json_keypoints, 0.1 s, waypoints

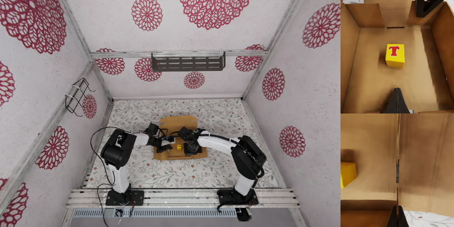R 245 -76 43, 12 -1 -99, 4 -100 2, 2. L 288 55 16, -2 -76 -64, -100 3 0, 0. Camera -126 41 891, 63 1 -78, -1 -100 -2
{"right": {"points": [229.6, -74.4, 162.2, 244.1, -64.7, 43.0, 245.0, -86.8, 43.3]}, "left": {"points": [290.6, 146.9, 93.4, 278.3, 55.5, 16.0, 298.3, 54.9, 16.1]}}

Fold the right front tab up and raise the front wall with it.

{"right": {"points": [230.4, -71.3, 175.7, 240.3, -46.3, 55.9, 242.6, -98.3, 56.6]}, "left": {"points": [290.8, 146.7, 93.7, 278.3, 55.4, 16.3, 298.3, 54.9, 16.2]}}
